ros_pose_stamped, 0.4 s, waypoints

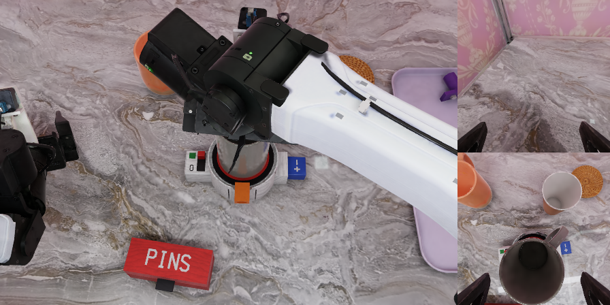R 314 -7 203, 49 -7 -87, -14 -99 1, 94. L 368 346 80, 89 29 -35, 27 -96 -10, 94. Camera -5 1 723, 45 2 -89, 1 -100 -2
right_pose: {position: {x: 0.3142, y: -0.0070, z: 0.2033}, orientation: {x: 0.965, y: -0.066, z: 0.255, w: 0.020}}
right_gripper: {position: 0.0940}
left_pose: {position: {x: 0.3676, y: 0.3458, z: 0.0803}, orientation: {x: -0.818, y: -0.083, z: -0.556, w: 0.118}}
left_gripper: {position: 0.0940}

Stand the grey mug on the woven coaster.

right_pose: {position: {x: 0.3045, y: -0.0011, z: 0.1844}, orientation: {x: 0.966, y: -0.063, z: 0.250, w: 0.029}}
